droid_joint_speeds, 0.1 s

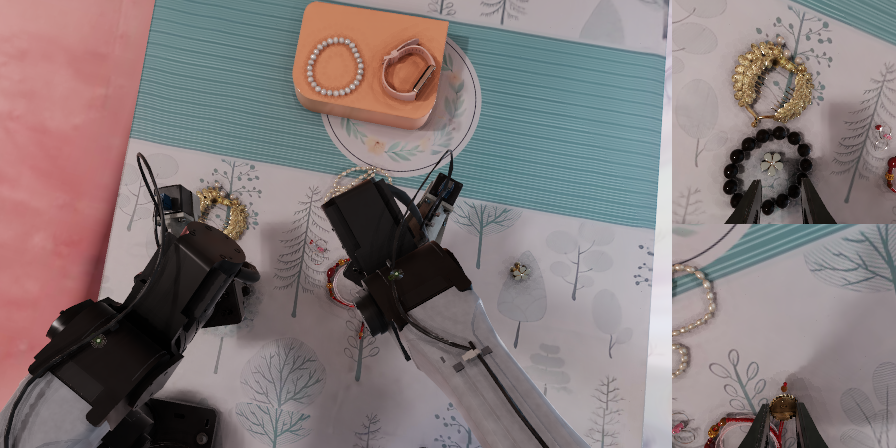R joints 39 93 53 -43 10 58, 244 -60 30, 21 -6 -98, -33 -94 -2, 20. L joints -27 57 32 -46 -8 -44, 191 149 61, 36 -2 -93, 30 -95 13, 29. Camera 173 3 751, 14 3 -99, 18 -98 0

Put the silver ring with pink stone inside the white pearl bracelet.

[-0.67, -0.78, -0.36, -0.04, -0.21, -1.29, 0.86, -0.55, 0.87, 0.52, 0.17, 0.00, 0.10, 0.70]
